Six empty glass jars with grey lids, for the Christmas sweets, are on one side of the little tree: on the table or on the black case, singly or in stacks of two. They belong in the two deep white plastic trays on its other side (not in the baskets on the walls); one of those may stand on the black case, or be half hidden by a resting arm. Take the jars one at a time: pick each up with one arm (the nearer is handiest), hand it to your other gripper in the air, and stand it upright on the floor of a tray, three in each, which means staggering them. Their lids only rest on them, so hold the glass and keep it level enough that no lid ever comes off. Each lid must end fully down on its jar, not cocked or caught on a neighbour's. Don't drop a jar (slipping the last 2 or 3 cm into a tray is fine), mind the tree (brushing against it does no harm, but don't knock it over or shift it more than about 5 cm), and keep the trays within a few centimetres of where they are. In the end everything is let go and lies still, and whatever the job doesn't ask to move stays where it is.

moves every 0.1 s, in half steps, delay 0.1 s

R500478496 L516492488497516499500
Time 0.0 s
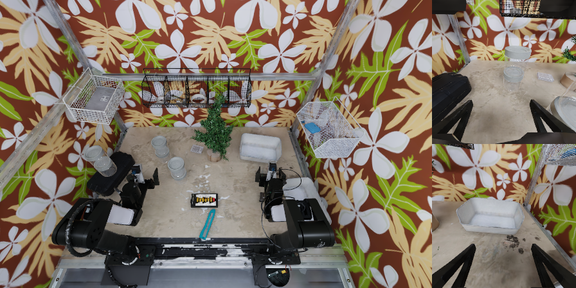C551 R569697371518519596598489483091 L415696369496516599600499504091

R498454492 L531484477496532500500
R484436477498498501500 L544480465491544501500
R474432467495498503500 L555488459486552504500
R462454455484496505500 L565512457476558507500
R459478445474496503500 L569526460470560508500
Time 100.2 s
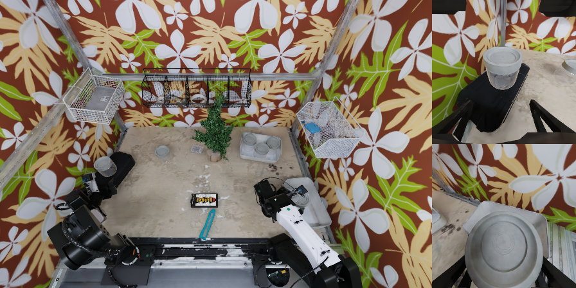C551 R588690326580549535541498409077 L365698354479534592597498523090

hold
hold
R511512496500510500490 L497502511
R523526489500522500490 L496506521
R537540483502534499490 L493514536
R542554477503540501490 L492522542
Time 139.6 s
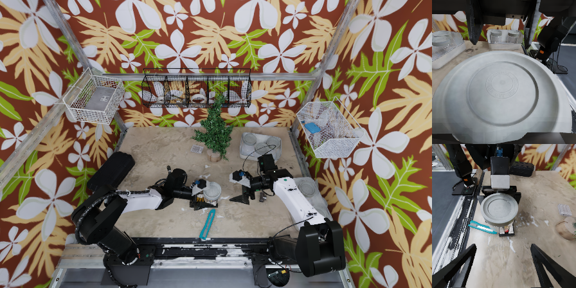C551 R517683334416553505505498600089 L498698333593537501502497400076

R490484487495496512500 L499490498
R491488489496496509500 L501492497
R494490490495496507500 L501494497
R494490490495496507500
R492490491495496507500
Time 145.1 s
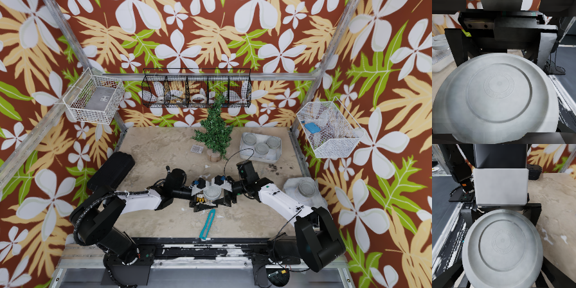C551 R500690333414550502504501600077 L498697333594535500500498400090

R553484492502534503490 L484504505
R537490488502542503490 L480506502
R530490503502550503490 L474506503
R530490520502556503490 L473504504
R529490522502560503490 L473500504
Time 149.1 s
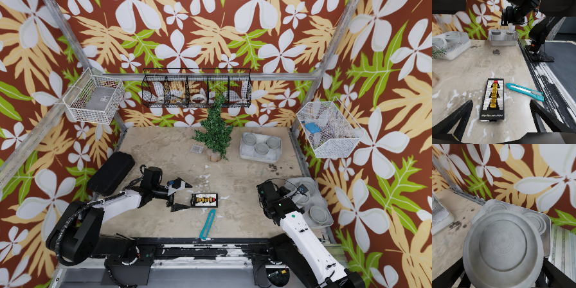C551 R588689327576550541547500412077 L473696333594535500500499400091

R518502510500506493490 L488494500
R515504510500504493490 L490492499
R514504508500504493490 L491492501
R516504507499504494490 L491492501
R516502507500504496490 L489492502
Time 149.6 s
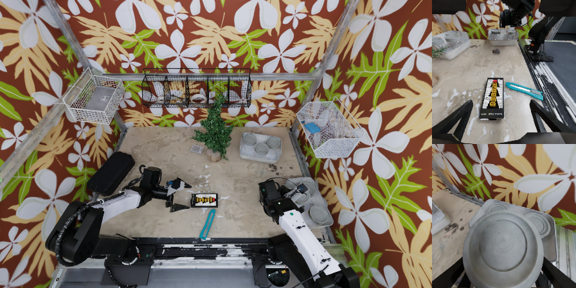C551 R590692329577550539545500411077 L472696332594535500500499400091

R512498505 L491492501
R510494501 L492490502
R509490499499502494490 L494490501
R510490497499502494490 L494490501
R510490497499502494490 L494490501
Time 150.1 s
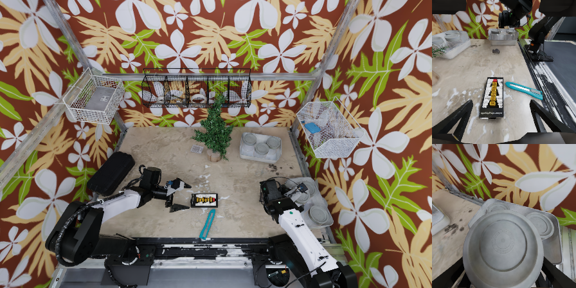C551 R590693330577550539545500411077 L472697332593536500500498400091

R511490496499502494490 L494490501
R511490496499504494490 L494490501
R511492496498504492490 L494492501
R510492494498504492490 L494492501
R510490494500504493490 L495492503
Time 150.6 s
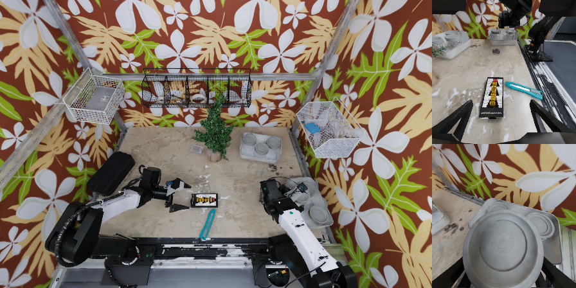C551 R590693331577551539545500411077 L472696332593536500500498400091

R510488494500504493490 L495492503
R510488494500504493490 L496492505
R510490494499504491490 L498492504
R510490494500504493490 L498492504
R510490494500504493490 L498492504
R510490494500504493490 L498492504
R510490494499504491490 L498492504
R522504494499512491490 L498492504
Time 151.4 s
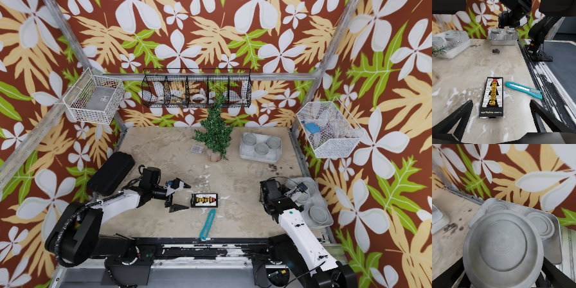C551 R590693331577551539545500411077 L471696332593536500500498400091

R534518494499518494490 L497492502
R550534494500528493490 L497496502
R554540496502532492490
R539524503505524493490
R527518507508518493490
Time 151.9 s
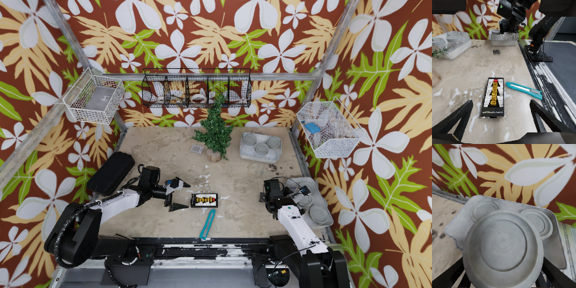C551 R596701329582552526533494406077 L471695333593535500500499400091

R521514508512514493490
R520518502510514494490
R516520500508510493490
R512514500508508493490
R510510501508506493490
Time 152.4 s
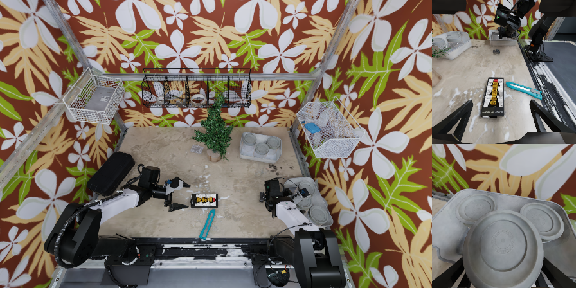C551 R599708329583552521528495404077 L471695333593535500500499400091

R510506501506506494490
R509506499505506493490
R509506499503506494490
R508508498503506494490
R508504498503506494490
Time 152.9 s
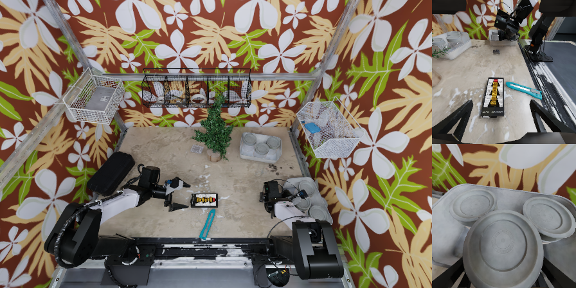C551 R599712330583551521527497404077 L471695333593535500500499400091

R510498497503506494490
R508496493500504493490
R507496491499504494490
R508496490497504495490
R508494490496504493490
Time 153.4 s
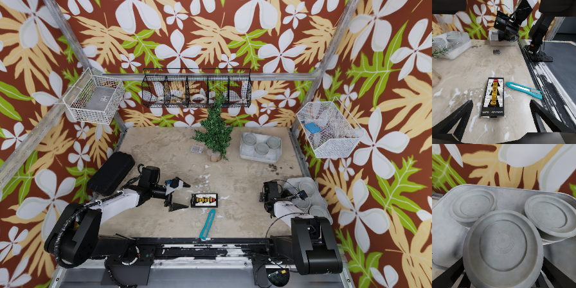C551 R599713331584550522525500403077 L471695333593535500500499400091

R508494490496504493490
R508494490496502493490
R508494490496502493490
R508494490496502493490
R508494490494502494490
R508494490494502494490
R507494491494502494490
